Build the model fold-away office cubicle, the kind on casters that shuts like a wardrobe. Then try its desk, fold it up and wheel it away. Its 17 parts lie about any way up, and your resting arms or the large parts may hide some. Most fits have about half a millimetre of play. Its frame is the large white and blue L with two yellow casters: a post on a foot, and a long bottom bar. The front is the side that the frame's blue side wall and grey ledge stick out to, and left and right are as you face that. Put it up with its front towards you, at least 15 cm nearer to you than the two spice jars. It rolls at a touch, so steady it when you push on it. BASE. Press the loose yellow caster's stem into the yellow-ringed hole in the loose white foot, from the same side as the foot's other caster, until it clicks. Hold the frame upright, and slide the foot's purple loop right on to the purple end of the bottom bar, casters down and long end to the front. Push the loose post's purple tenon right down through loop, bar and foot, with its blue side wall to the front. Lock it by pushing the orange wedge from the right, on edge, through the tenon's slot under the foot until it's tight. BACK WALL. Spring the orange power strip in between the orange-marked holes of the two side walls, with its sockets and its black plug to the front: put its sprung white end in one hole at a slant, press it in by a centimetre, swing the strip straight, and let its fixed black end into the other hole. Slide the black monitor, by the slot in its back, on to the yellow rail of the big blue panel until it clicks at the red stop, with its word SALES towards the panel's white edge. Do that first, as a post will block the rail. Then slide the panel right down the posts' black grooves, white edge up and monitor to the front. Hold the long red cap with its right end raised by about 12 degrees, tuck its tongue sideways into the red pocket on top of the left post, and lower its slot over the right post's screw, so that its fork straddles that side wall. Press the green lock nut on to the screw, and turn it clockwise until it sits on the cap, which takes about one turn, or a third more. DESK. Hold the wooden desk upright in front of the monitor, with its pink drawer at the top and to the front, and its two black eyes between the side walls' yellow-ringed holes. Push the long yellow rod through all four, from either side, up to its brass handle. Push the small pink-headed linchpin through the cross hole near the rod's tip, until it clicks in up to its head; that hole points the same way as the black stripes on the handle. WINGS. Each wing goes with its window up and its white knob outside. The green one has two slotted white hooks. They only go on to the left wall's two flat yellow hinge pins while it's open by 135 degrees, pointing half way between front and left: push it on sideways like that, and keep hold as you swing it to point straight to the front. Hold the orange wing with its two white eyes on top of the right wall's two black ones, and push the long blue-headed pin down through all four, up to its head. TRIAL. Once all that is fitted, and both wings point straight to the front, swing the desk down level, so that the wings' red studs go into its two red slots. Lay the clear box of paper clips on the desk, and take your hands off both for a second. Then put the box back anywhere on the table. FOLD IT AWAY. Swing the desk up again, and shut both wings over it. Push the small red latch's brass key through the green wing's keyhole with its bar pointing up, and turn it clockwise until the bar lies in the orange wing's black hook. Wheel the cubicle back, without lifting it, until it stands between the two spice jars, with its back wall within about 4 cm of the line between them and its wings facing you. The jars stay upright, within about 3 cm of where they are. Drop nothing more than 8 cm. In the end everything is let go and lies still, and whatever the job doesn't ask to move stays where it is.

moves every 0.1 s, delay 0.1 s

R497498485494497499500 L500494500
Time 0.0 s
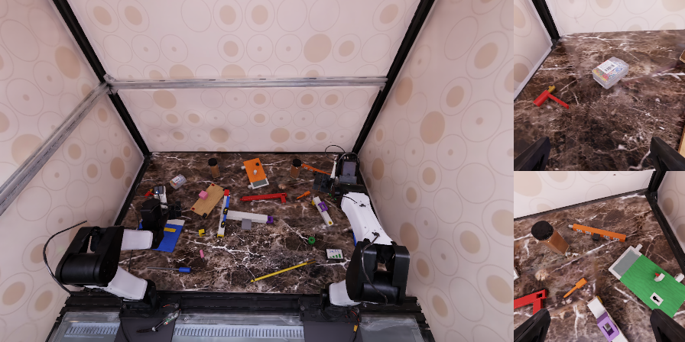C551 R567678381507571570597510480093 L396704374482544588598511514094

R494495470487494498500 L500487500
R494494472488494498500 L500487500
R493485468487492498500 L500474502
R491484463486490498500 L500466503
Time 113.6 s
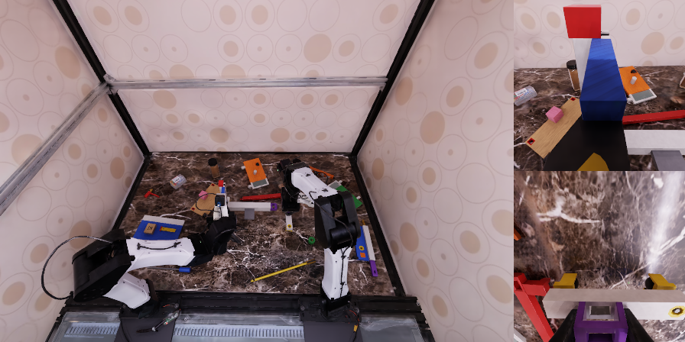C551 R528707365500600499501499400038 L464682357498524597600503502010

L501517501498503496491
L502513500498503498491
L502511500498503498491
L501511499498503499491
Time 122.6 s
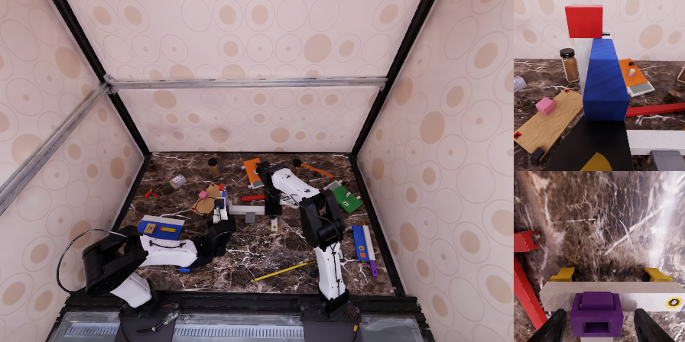C551 R511708364501600499500499400079 L464689358501525597600497499021

R509470498501495500500
R523475493500489499500 L499499494
R537481488500484499500 L499498488
R533485488501486499500 L498497488
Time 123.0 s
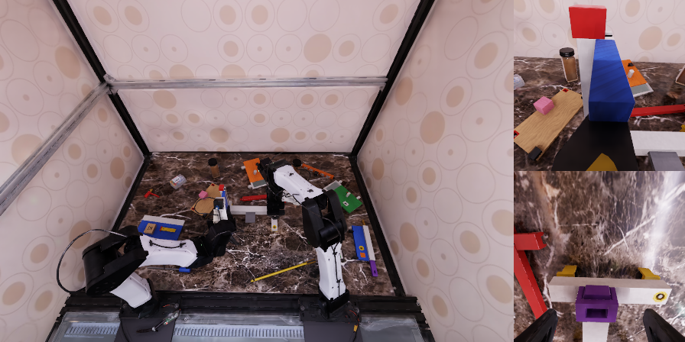C551 R516703363501600498508498400080 L465689357502525597600496499021

R535489487500483499500 L496496481
R535492488501480499500 L493497477499498503500
R529495489501482499500 L493498478499498504500
R534494490502481499500 L492499477499498504500
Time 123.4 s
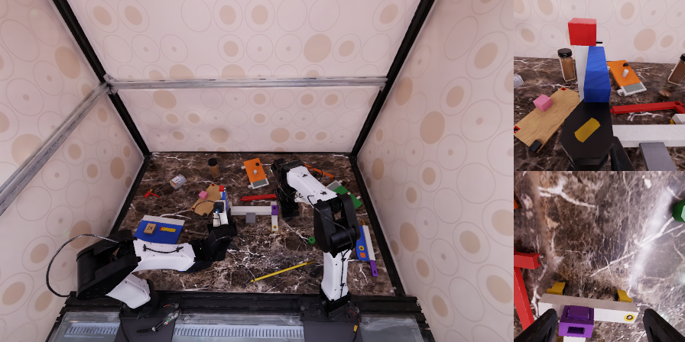C551 R528701359503600495522495403080 L466686351504525597600495497021

R535493491503478500500 L491500475499497505500
R530494492503481500500 L490501477499497505500
R534494492503480499500 L477497479498501506500
R535495492503478499500 L464494481496504507500
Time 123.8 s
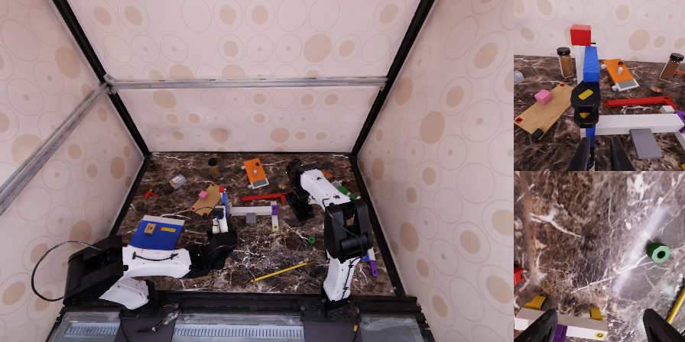C551 R538701355503600495538494408080 L466684345506525597600494496021

R530497492503480499500 L465494483496504507500
R532496493503480499500 L466496491494508508500
R532496493503478499500 L462505500491511512500
R530497493503480499500 L460511502490512514500
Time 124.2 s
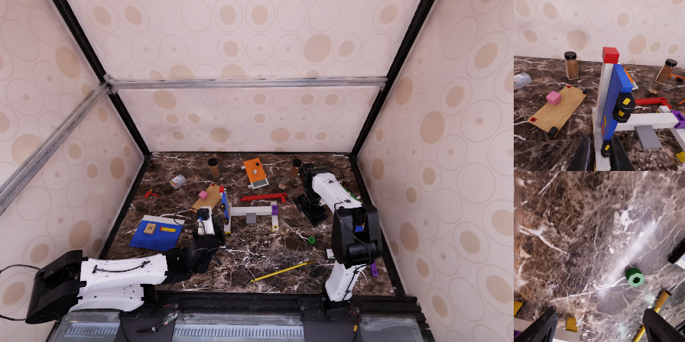C551 R549701352504600494554492416080 L455678342511527596599491492021

R533496493503480499500 L462511499490517514500
R533496493503479499500 L466515495489521516500
R531497493503479499500 L468520493488521517500
R534497492503478499500 L471520488488525517500
